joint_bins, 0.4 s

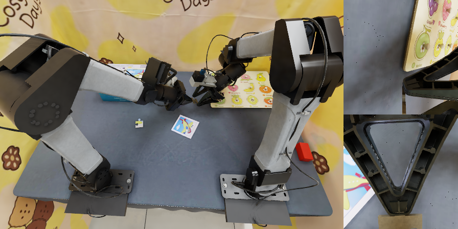R joints 8 116 77 -62 -46 -104, 305 -74 65, -23 69 -68, 95 31 -2, 46. L joints -31 96 42 11 31 -65, 294 -43 73, 26 -77 -59, 20 -55 81, 1. Camera -88 3 558, 54 4 -84, 5 -100 -1

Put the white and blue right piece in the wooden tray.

118 130 140 107 130 115 128 128 128 128 128 128 128 0
